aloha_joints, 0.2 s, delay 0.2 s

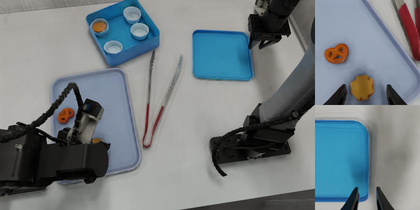R joints -19 100 66 -56 -1 -8, 284 -405 57, 0 1 -100, -19 -98 -1, 28. L joints -95 72 32 -35 -27 -61, 58 79 52, 43 -27 -86, -50 -86 2, 61. Camera -100 -52 597, 40 -6 -92, -14 -99 0
[-1.654, 1.255, 0.565, -0.609, -0.473, -1.067, 0.66, -0.323, 1.743, 1.144, -0.978, -0.009, -0.134, 0.30]

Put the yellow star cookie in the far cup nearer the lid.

[-1.656, 1.257, 0.554, -0.606, -0.492, -1.078, 0.66, -0.323, 1.743, 1.144, -0.978, -0.009, -0.134, 0.31]
